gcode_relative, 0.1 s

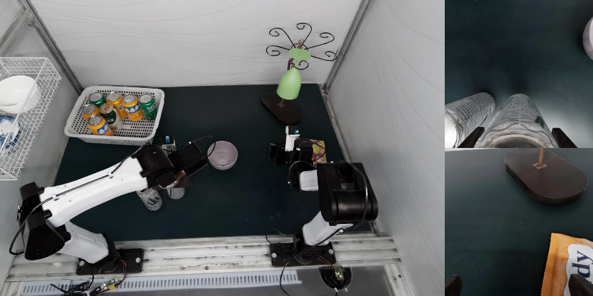R 383 -296 60, 87 8 -49, 4 -100 -8, 89. L 210 97 177, 45 9 -89, 9 -99 -6, 57. Camera -151 -40 892, 54 -2 -84, -4 -100 0

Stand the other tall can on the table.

T2 G91 G1 X-6.0 Y-2.4 Z-5.6 A0.2 B0.0 C0.1 S41.4
